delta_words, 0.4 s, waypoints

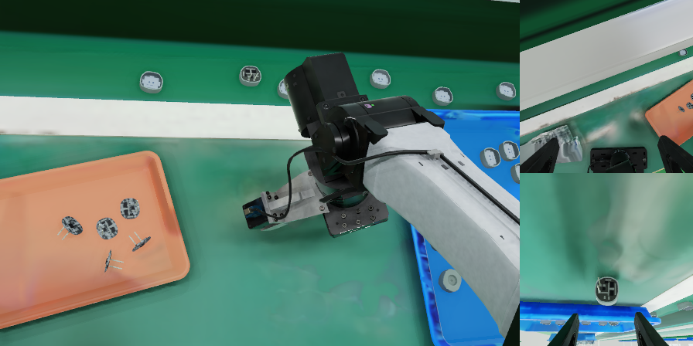R 286 653 233, 42 90 13, -29 0 96, 53. L -293 403 272, 13 88 45, 97 -1 -26, 94. Camera 705, 24 90 35, 97 -26 0

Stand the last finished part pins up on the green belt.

R left 1 down 2 tipaway 0 open 1 L right 0 open 1
